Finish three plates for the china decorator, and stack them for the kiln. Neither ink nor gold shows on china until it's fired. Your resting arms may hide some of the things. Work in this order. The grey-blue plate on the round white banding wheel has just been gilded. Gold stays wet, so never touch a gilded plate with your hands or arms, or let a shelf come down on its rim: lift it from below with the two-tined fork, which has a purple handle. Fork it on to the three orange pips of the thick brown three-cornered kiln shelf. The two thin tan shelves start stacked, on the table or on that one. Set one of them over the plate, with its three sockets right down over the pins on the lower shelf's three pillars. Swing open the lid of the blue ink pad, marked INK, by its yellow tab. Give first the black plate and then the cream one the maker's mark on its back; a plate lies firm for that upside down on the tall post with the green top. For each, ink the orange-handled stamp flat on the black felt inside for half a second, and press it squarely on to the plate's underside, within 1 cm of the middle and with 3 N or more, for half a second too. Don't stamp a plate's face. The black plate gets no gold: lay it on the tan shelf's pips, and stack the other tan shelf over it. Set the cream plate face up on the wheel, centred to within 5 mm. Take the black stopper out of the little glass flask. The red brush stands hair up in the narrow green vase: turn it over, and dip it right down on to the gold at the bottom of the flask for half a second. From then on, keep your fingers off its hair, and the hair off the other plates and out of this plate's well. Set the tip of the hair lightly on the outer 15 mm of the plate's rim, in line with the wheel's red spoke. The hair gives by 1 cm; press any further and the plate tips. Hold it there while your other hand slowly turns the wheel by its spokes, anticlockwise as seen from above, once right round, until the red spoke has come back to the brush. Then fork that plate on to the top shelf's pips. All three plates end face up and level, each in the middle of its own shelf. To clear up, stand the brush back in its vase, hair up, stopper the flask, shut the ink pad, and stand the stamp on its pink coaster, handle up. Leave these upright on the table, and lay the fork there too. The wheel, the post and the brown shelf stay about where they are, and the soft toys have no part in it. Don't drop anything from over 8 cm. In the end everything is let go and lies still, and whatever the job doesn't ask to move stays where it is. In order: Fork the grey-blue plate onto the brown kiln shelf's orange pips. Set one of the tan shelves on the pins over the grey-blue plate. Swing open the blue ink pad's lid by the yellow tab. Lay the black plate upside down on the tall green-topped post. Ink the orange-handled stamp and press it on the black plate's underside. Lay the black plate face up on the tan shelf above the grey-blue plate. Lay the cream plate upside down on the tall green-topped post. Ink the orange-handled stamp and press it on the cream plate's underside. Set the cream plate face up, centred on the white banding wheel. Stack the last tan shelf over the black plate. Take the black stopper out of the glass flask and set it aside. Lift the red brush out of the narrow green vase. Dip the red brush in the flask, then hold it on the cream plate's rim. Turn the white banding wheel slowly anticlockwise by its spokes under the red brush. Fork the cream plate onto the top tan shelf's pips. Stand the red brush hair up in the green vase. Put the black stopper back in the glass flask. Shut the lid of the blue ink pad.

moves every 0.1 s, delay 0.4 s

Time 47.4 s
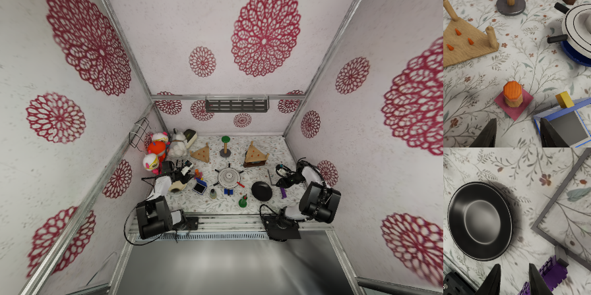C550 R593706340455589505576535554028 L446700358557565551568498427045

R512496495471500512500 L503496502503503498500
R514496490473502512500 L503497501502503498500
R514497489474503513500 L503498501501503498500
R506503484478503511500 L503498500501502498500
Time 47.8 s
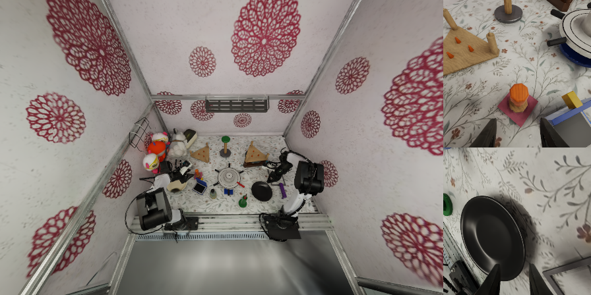C550 R583712348451583473556553563028 L446700360562559551564499423045

R498509480481502510500 L503499500
R494503479485501508500 L502500499
R493496481488501507500
R495494483490501506500
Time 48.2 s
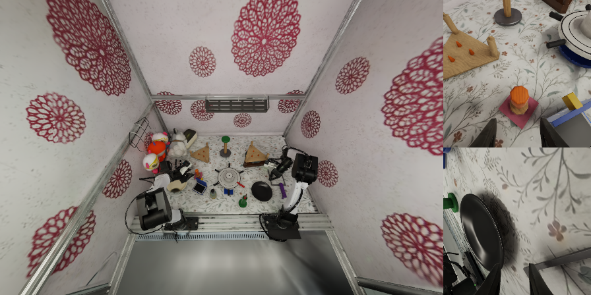C550 R589717352444573460553568550028 L447700361563558551563500422045

R495494484490501505500
R495494484490501505500
R495494484490501505500
R496494485491501505500
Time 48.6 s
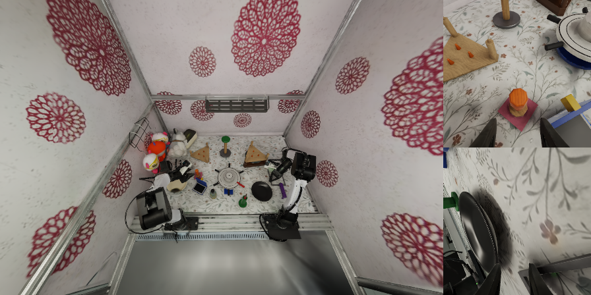C550 R589719351441568456551573545028 L447699361564557551562500422045

R497495489493500503500
R498495493496500502500
R499495497
R499496498
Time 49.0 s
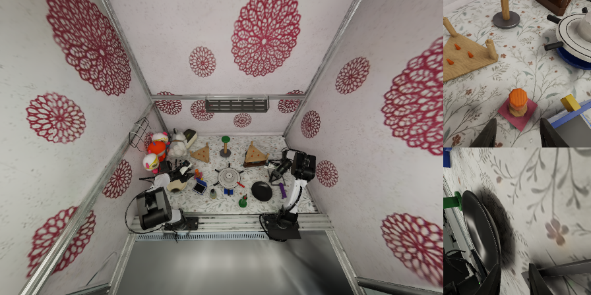C550 R588719349440565454550576542028 L447699361565557551562500422045

R500498500
hold
hold
hold
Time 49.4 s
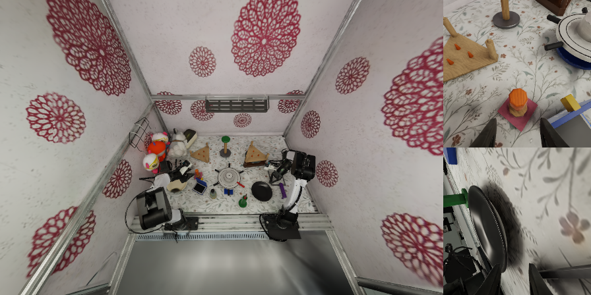C550 R588719346438562451548579538028 L447699361565557551562500422045

R494502498 L504504506
R488504495502500499500 L508507513501499500500
R483505491 L513511517
R481505493504501498500 L515514518
R482503496506501497500 L514517515
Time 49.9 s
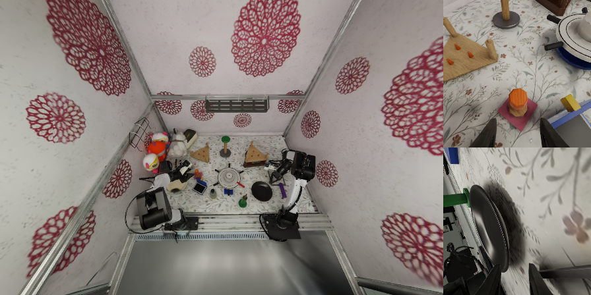C550 R588718346438561451548579538028 L447699361565557551562500422045

R483503498506501497500 L512517514500497501500
R490502501506500497500 L506512510500497501500
R495502505506500497500 L501507506500497502500
R498501507506500497489 L498505503501497502491
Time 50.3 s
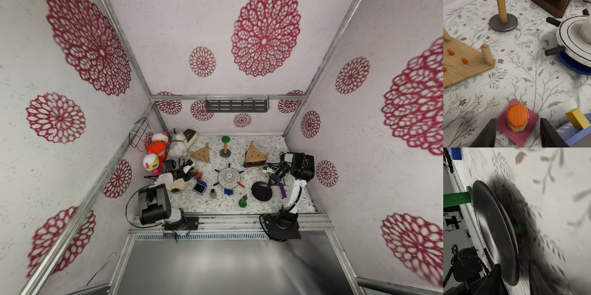C550 R583719340437557448546582534028 L452702364567556549560499420045

R499501507505501498489 L498504501500498502491
R499500506505500498494 L499504500500498502494
R499499506505500498500 L499504500
R499499506505500498500 L499504500
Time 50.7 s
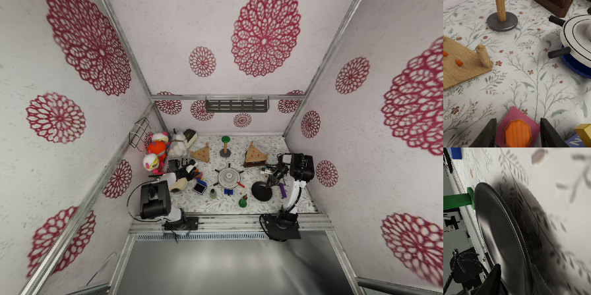C550 R580720338437558448546582535026 L455705367567556550561498420044

R499499505504500498500 L498503500
R499500503 L498501500
hold
R500501500500500500482 L500500500500500500476
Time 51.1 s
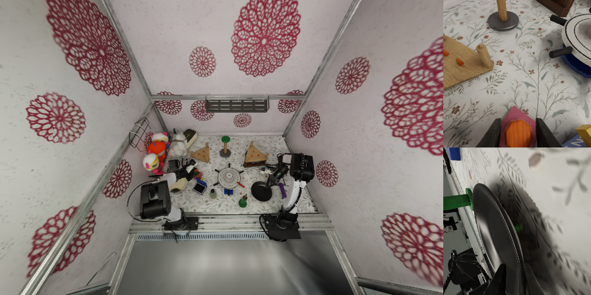C550 R580720339437559449547581536018 L455706367566556550561499421036

R500500500500500500482 L500499500501500500476
R500500500500500500495 L500499500501500500488
R502502501501499499495 L500499500501500500489
R502502501501499499495 L500499500500500500489
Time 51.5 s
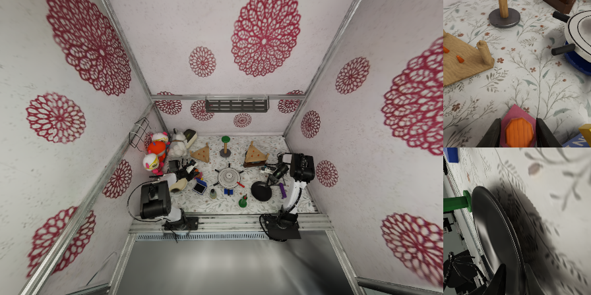C550 R580720340438561451548579538012 L455707367565557550562499422030

R502502500
R502502501
R501491499500499499495 L501491497498500499490
R501481497499499500495 L501483494496501499490
